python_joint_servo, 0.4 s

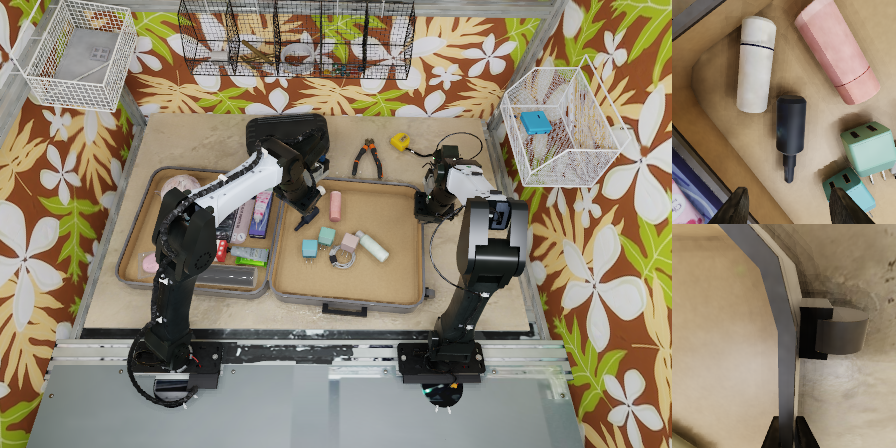R joints -3 107 73 -52 -9 3, 354 -294 52, 7 15 -99, -8 -98 -15, 9. L joints -37 122 107 -63 1 0, 368 27 101, 14 -12 -98, -61 -79 1, 50. Camera -150 -43 958, 47 -2 -88, 0 -100 2
right.servo_j([-0.050, 1.869, 1.281, -0.904, -0.160, 0.052])
right.gripper.move(0.009)
left.servo_j([-0.643, 2.134, 1.861, -1.096, 0.010, 0.007])
left.gripper.move(0.050)

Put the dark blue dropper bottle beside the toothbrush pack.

right.gripper.move(0.005)
left.servo_j([-0.651, 2.167, 1.867, -1.097, 0.009, 0.027])
